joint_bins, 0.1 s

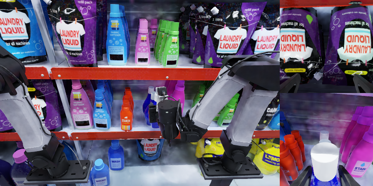R joints 80 90 22 59 74 5, 206 -59 162, 99 9 -6, 9 -99 7, 49. L joints 95 94 82 -87 56 -78, 110 588 225, 83 -1 -56, 2 100 0, 92. Camera -326 40 519, 87 -3 -49, -3 -100 1

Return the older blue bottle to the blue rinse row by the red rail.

128 127 128 126 128 129 14 128 128 128 128 128 128 255
